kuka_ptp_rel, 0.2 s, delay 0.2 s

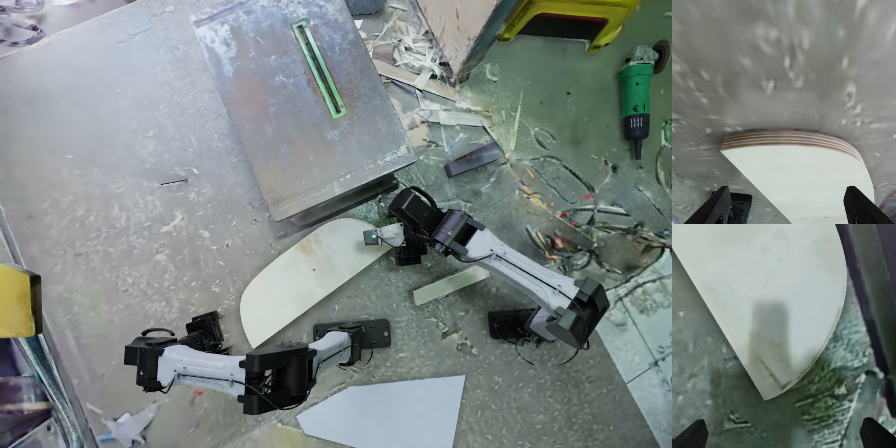R joints 49 109 88 -53 -14 -41, 244 119 108, -1 37 -93, 100 3 0, 94. L joints 85 113 91 -83 5 -19, 43 537 87, 6 -26 -96, 97 24 0, 72. Camera 192 263 1072, 10 -1 -100, -7 -100 0

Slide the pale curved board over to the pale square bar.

R: PTP_REL {A1 0.37, A2 1.61, A3 -2.85, A4 4.54, A5 0.11, A6 0.38}
R: GRIP(94.6)
L: PTP_REL {A1 0.32, A2 2.38, A3 -0.18, A4 0.15, A5 0.44, A6 0.22}
L: GRIP(72.2)
